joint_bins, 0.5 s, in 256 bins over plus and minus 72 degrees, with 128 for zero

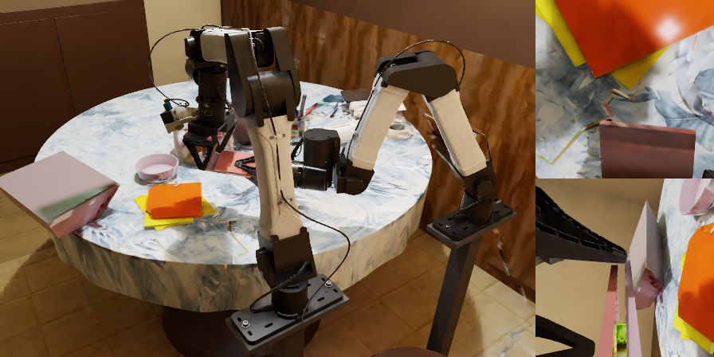R joints 60 121 48 72 20 76, 306 170 130, 76 65 -2, 15 -21 -97, 13. L joints -8 107 96 -79 -5 -47, 350 217 151, 2 7 -100, 64 -77 -4, 92. Camera -490 607 638, 73 -46 -51, -54 -84 0

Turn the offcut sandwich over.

128 128 128 128 128 82 0 127 129 136 117 132 126 254
